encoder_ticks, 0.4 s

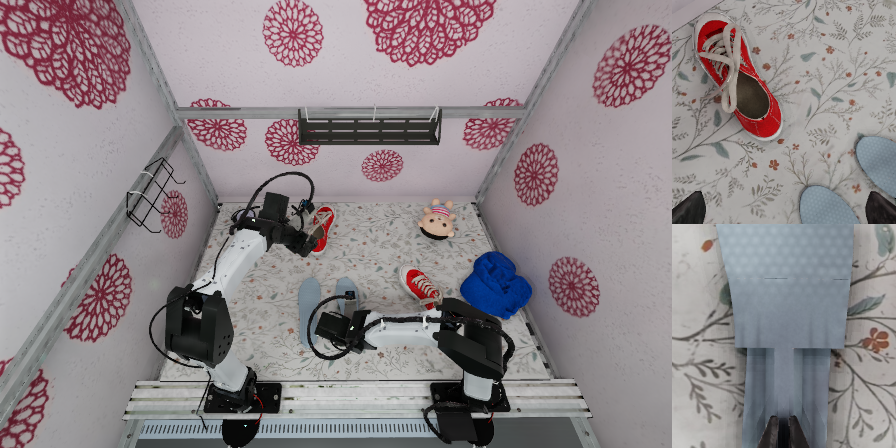R joints 70 108 64 -35 24 66, 185 10 19, 45 1 -89, 5 -100 2, 7. L joints -14 95 81 -40 16 21, 407 155 192, 48 -41 -78, -65 -76 0, 92. Camera -122 57 890, 64 0 -77, 0 -100 0
2848,3279,2773,1645,2325,2797,7,1890,3132,2964,1594,2233,2287,92

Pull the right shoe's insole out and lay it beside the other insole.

2850,3280,2777,1650,2333,2798,0,1890,3132,2964,1594,2233,2287,93
